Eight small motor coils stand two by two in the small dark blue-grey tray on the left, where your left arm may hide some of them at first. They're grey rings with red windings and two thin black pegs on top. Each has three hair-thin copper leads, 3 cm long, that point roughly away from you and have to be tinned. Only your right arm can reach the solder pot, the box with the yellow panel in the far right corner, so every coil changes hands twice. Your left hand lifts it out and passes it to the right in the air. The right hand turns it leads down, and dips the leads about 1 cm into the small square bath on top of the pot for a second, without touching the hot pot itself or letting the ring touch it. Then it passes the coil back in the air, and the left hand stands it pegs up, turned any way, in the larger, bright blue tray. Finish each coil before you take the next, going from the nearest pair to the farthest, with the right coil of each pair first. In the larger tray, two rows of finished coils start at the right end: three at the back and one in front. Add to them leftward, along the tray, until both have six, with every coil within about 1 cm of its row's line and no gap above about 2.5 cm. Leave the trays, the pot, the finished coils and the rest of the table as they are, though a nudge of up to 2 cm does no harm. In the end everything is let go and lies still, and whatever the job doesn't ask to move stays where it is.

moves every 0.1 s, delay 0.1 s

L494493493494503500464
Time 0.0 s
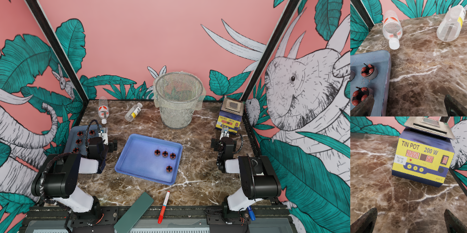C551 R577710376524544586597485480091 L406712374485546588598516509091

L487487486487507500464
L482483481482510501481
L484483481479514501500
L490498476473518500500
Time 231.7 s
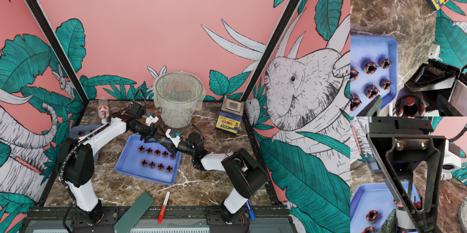C551 R486686358410515541541495591035 L489685357579562495561421493070

R498498503
R498497503
R497496502
R497496502
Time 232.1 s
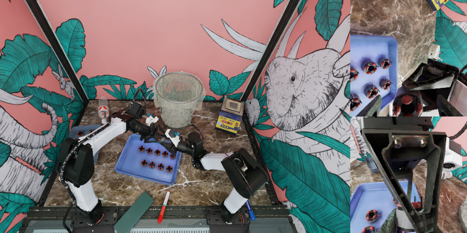C551 R486687358411517541541495591035 L489685357579562495561421493070

R498496502
R498498501
hold
hold
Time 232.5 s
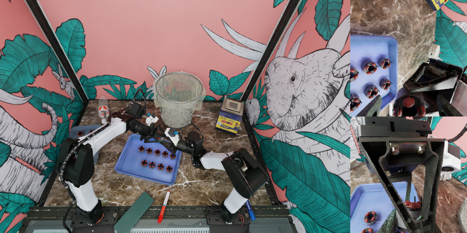C551 R486686359410516541541494591035 L489685357579562495561421493070

hold
hold
hold
L500500500500500500460
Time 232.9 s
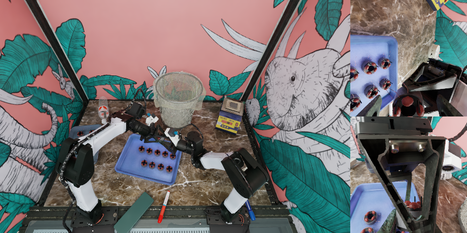C551 R485686359411517541541495591035 L489685357579562495561421493070

L500500500500500500460
L500500500500500500471
L501499500500500500487
L501499500500500500488
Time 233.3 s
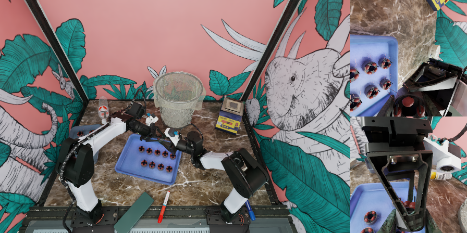C551 R485686359410517541541494591035 L489685357578562495562422493035

L500499500500500500488
R500499499500500500520
R500499499500500500520
R500499500500500500515
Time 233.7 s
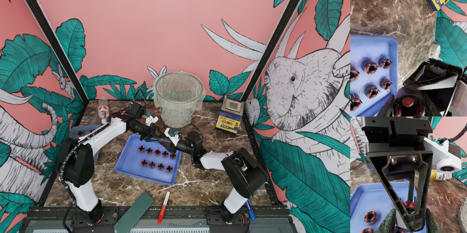C551 R485686359410516541541494591046 L489685357578562495562422493035

hold
hold
hold
R501501500499500499527 L493494503
R501501500499500499527 L486488506
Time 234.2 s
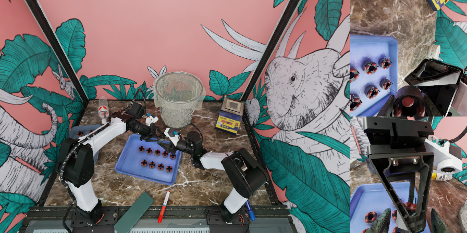C551 R485686359410516541540494591059 L489686357578562495562422493035

R501501500499500499514 L480481509
L475475512
L472486502505506503490
R501498500 L470499489507512508490
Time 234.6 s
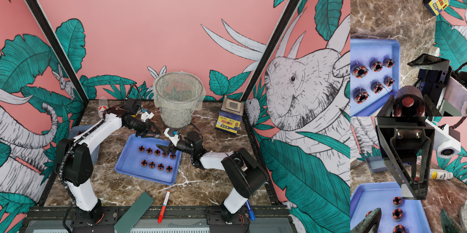C551 R485686359410518541540495591080 L482680361577563498563423492035

R501498500 L470514479509517513490
R501497500 L469520477512518516490
R501497500 L468523478516519517490
R501497500 L466526478517519518490
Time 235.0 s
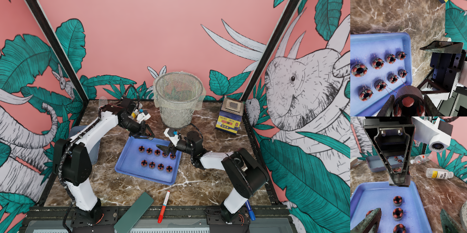C551 R485687359410518540540495591080 L474683357570571494568431477035

L466529478516518519490
L467532481516518519490
L468534483516518519490
L470535485517518519490
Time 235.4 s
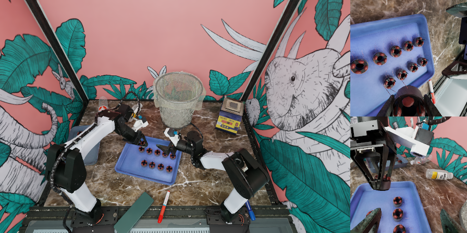C551 R485686358410518540540495591080 L465691350556583494573448455035

L473535489518518519490
L475535491519518518490
L479536493519519518490
L480538495519519519490
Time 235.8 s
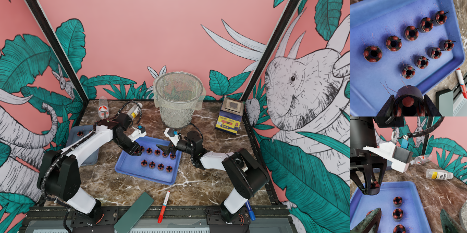C551 R485686358410518540540495591080 L457701344540592499571468437035

L484539500519518519490
L487537503518517518490
L491527507515513514490
L494522509511508509490
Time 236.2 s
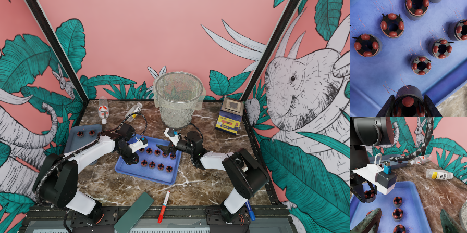C551 R485686358410518540540495591080 L452713340525597505561489422035

L497519510508504505490
L498520507505502503490
L498520504503501503490
L498520502
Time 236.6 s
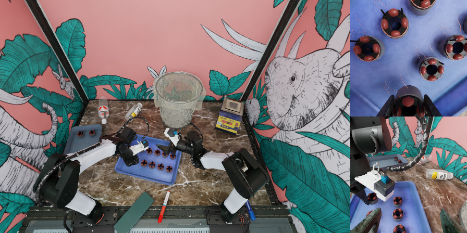C551 R485686358410518540540495591080 L452717342522597512558497419035

L498518501
L498517500
L499517500
L499518499499501503490
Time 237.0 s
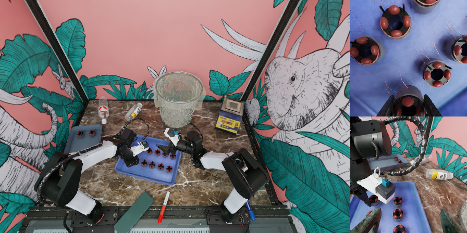C551 R485686358410518540540495591080 L452720342522597514558498419035

L498519498498501503490
L498516498498501503490
L498512498499501503490
L497510498
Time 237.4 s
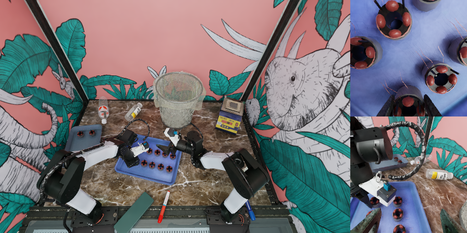C551 R485686358410518540540495591080 L452723343522597513558498419035

L497510497
L497510496498501503490
L497510497498500503490
L497508497
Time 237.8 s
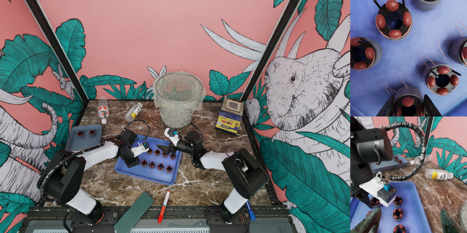C551 R485686358410518540540495591080 L452723343521597514558499418035

L498506498
L499502499
hold
hold
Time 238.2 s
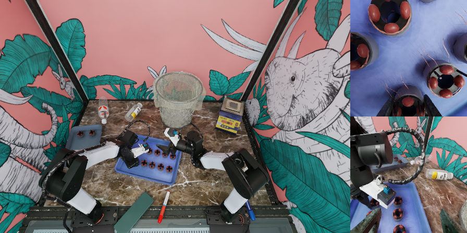C551 R485686358410518540540495591080 L451725342520597512558499418035

hold
L500501500500500500514
L500501500500500500512
L500501499500500500509
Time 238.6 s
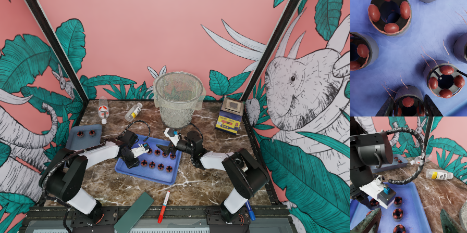C551 R485686358410518540540495591080 L451725342520597513558499418042

hold
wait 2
L499479499
L500459500
L489454508500498499507
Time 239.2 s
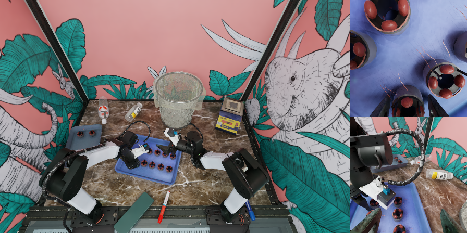C551 R485686358410518540540495591080 L451724341519598511558498418047

L478455518502495499507
L467468518500494500505
L461480517498492500500
L463483519498493499500
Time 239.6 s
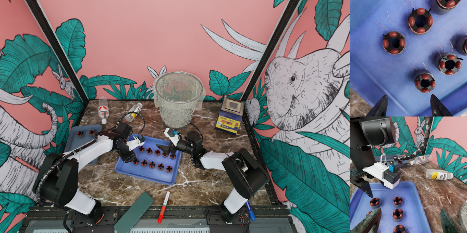C551 R485686358410517540540495591080 L444713347518597515563500422054

L464486522499492499500
L477490515499495498500
L477492515499495498500
L474492517499494497500
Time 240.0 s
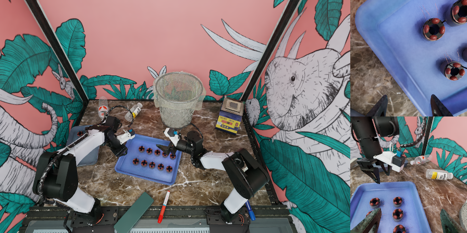C551 R485686358410517540540495591080 L433711353515598516570501429054

L467490525500492497500
L475491520500494497500
L477492518500494498500
L475492519500493497500
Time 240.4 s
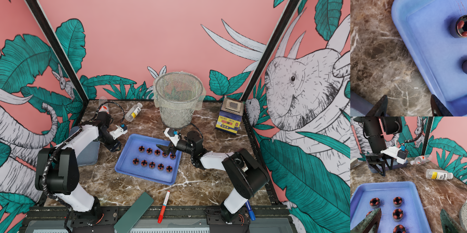C551 R485686358410517540540495591080 L423710359514598517576500436054

L468492524500491497500
L474493519500493497500
L475493518500494497500
L474494518500493497500
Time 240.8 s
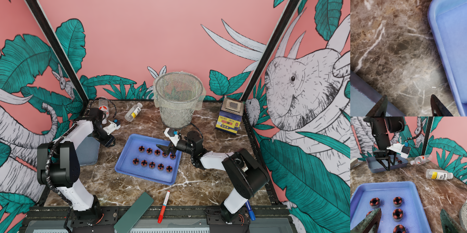C551 R485686358410517540540495591080 L414710365512598518582500443054

L468494524501491497500
L473494518501493498500
L474495518501493498500
L473495519500492498500
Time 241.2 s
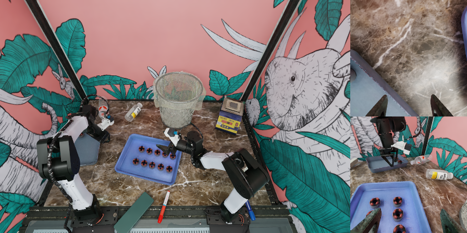C551 R485686358410517540540495591080 L405710371511598519587500451054

L466495525501491498500
L472496518500492498500
L472497516500491498500
L471498517500491497500
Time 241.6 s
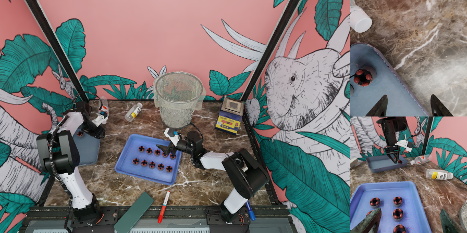C551 R485686358410517540540495591080 L395710377509597520590500457054

L467498521500489498500
L470499516500490498500
L476501512500492497500
L482502510500494498500
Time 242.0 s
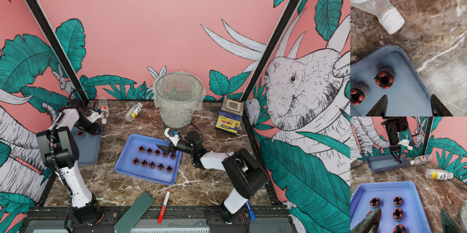C551 R485686358410517540540495591080 L386711383508597521594500465054

L483502510500494498500
L484502509500495498500
L485500508500495498500
L486499507500495498500
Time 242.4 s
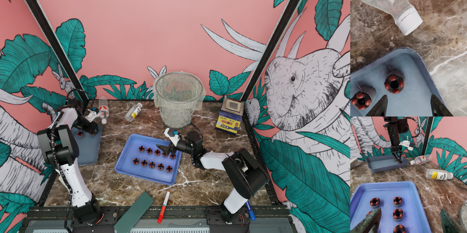C551 R485686358410517540540495591080 L382714386507598521595500468054

L488499505500496498500
L489499504500496498500
L489499504500496498500
L489499505501496498500
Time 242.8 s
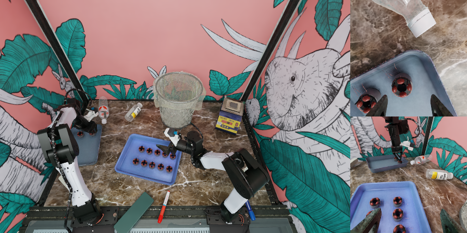C551 R485686358410517540540495591080 L380715388507598521595500469054

L491498504501496498500
L493497502501497498500
L494496503501497498500
L495495503501497498500
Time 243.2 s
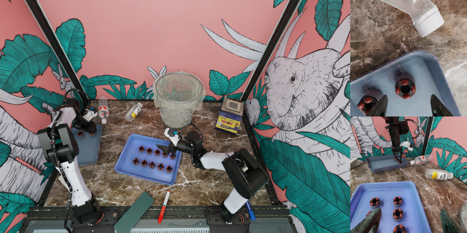C551 R485686358410517540540495591080 L378716388507598521596499471054

L495495503501497498500
L495496502501498498500
L496497501
L499498500
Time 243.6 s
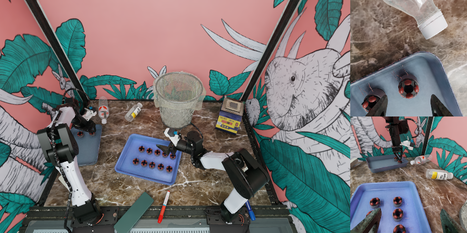C551 R485686358410517540540495591080 L377715389507597522596500472054

hold
L502500500
hold
hold
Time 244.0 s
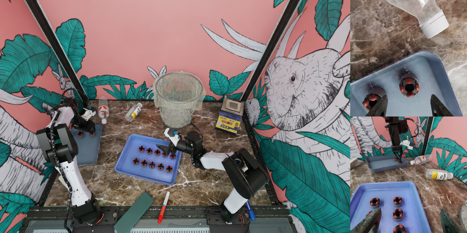C551 R485686358410517540540495591080 L377714389508597522596498473054

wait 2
L500509500
L501516499500499501500
L501521499
L501523497
